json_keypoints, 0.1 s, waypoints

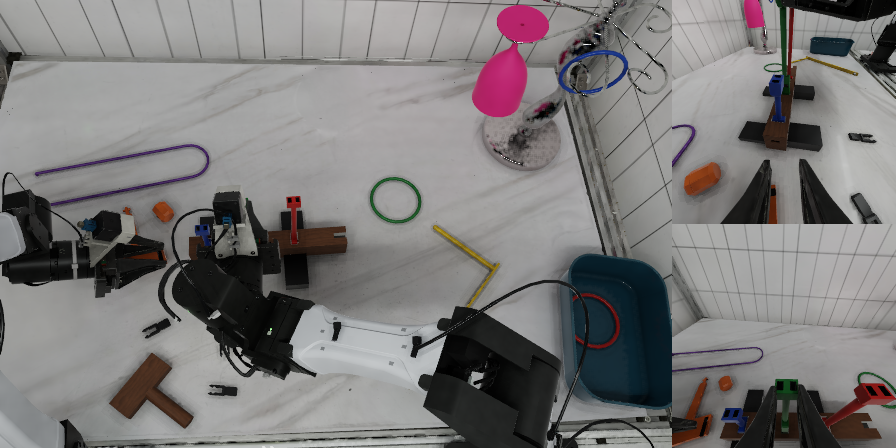R 337 89 177, 98 5 -21, 5 -100 4, 20. L 314 228 70, 20 -92 -34, -97 -23 2, 27. Camera 0 11 849, 42 -7 -90, -3 -100 6
{"right": {"points": [219.2, 83.5, 201.6, 335.4, 109.0, 176.1, 337.6, 69.1, 177.5]}, "left": {"points": [289.0, 337.9, 110.3, 290.8, 222.4, 70.3, 336.2, 232.9, 69.2]}}

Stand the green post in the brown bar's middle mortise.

{"right": {"points": [221.0, 85.7, 196.3, 337.3, 105.1, 170.1, 338.9, 76.9, 171.4]}, "left": {"points": [288.4, 337.8, 109.9, 290.2, 222.4, 69.6, 335.9, 233.0, 68.6]}}
